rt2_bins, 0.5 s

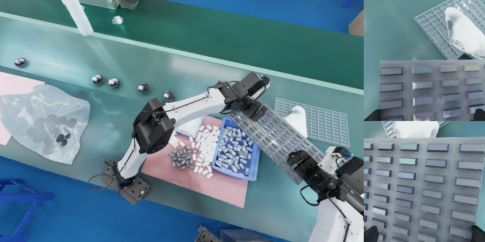R 409 -279 153, 54 18 -82, -11 -95 -28, 95. L 518 -32 152, 55 -39 -74, -33 -91 24, 95. Camera 63 -7 798, 33 24 -91, 59 -81 0

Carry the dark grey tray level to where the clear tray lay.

0 107 107 127 129 129 116 1 118 101 131 129 126 115 0
